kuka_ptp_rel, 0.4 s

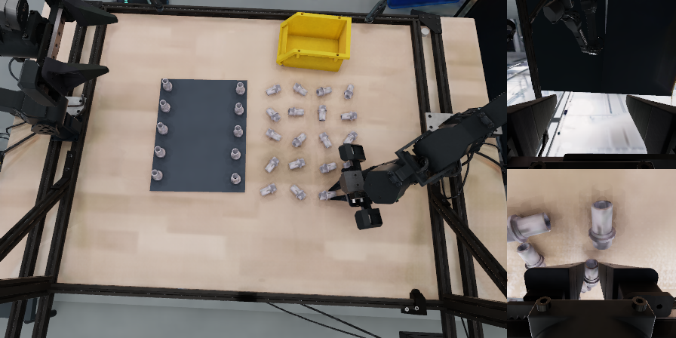R joints 35 80 25 -2 14 19, -134 -194 22, -11 57 -81, -98 -20 0, 14. L joints 0 25 44 -21 0 1, 0 223 362, 0 -100 -4, 100 0 1, 80. Camera -296 -3 768, 28 0 -96, 4 -100 1

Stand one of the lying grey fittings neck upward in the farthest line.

R: PTP_REL {A1 8.43, A2 -3.67, A3 18.48, A4 -30.99, A5 14.86, A6 20.67}
R: GRIP(0.0)
